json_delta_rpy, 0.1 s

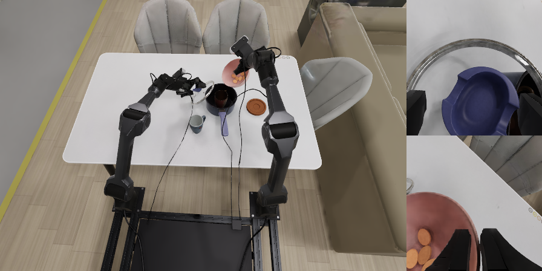R 539 -189 295, 71 14 -69, 54 -74 40, 7. L 559 24 82, 39 -67 -63, -5 -70 72, 79. Camera -193 -46 955, 48 3 -88, 4 -100 -1

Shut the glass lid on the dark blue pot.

{"right": {"grip": 0.00}, "left": {"position": {"x": 0.2, "y": 0.4, "z": -0.2}, "grip": 0.84}}
